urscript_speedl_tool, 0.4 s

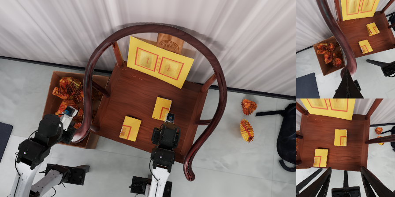R 82 1137 92, 10 89 45, 97 1 -23, 70. L -319 1054 118, 29 84 46, 85 0 -52, 0. Camera 1374, 0 98 21, 100 0 0

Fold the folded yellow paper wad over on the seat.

speedl(in_tool([0.002, 0.000, 0.000, 0.01, 0.01, 0.00]), a=5) # right
rq_move(65) # right
speedl(in_tool([0.000, 0.000, 0.000, 0.00, 0.00, 0.00]), a=5) # left
rq_move(255) # left
